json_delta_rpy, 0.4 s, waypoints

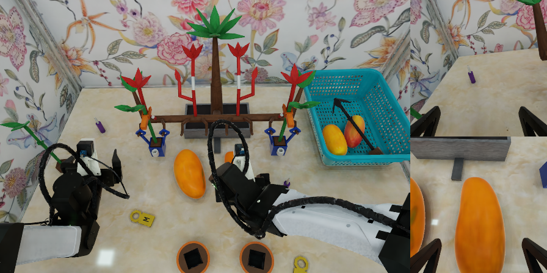R 323 -48 62, 70 5 -71, 8 -100 0, 92. L 367 342 125, 97 19 -16, 16 -97 -21, 93. Camera -2 -1 710, 59 7 -80, 4 -100 -5

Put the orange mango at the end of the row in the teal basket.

{"right": {"position": {"x": 30.1, "y": 9.5, "z": -27.0}, "rotation": {"roll": 1.3, "pitch": 0.2, "yaw": 1.9}, "grip": 1.00}, "left": {"position": {"x": 0.0, "y": 0.0, "z": -0.1}}}
